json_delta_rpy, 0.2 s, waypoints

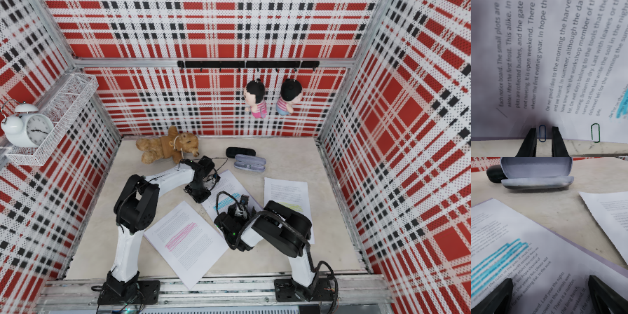R 317 -109 13, 88 -23 -42, -26 -97 -1, 79. L 358 89 14, 2 -1 -100, -73 -68 0, 16. Camera -112 -52 899, 63 -2 -78, -2 -100 1

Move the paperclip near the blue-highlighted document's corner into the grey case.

{"right": {"position": {"x": -5.7, "y": 2.7, "z": -13.4}, "rotation": {"roll": 0.1, "pitch": 3.4, "yaw": 1.5}, "grip": 0.85}, "left": {"position": {"x": -3.6, "y": 2.8, "z": 1.2}, "rotation": {"roll": 0.9, "pitch": 1.0, "yaw": 0.0}, "grip": 0.11}}
